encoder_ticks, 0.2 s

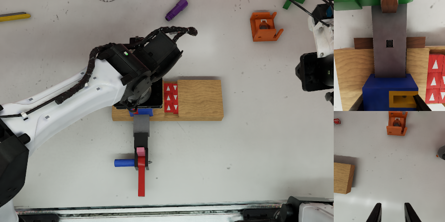R joints -4 74 71 -63 -5 -11, 292 -314 202, 41 6 -91, 13 -99 0, 30. L joints -47 111 85 -54 -6 -46, 283 21 75, 18 -6 -98, -1 -100 5, 52. Camera 0 0 854, 31 -5 -95, -3 -100 4
1999,2889,2852,1329,1987,1922,30,1509,3310,3011,1433,1984,1527,52

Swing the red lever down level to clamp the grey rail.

1999,2889,2852,1329,1987,1922,30,1507,3340,3033,1455,1931,1511,11
